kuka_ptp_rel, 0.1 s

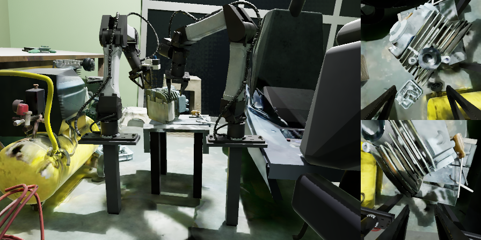R joints 52 84 68 -57 9 41, 214 4 146, 30 14 -94, 19 -98 -9, 47. L joints -1 110 101 -82 26 103, 360 153 164, -2 -44 -90, -97 21 -8, 92. Camera -969 -83 328, 97 5 -25, 5 -100 0

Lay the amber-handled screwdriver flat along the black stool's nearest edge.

R: PTP_REL {A1 -1.75, A2 -0.34, A3 0.20, A4 -0.69, A5 -0.55, A6 -1.63}
R: GRIP(46.5)
L: PTP_REL {A1 0.90, A2 -0.22, A3 0.16, A4 -0.44, A5 0.31, A6 -0.97}
L: GRIP(93.2)
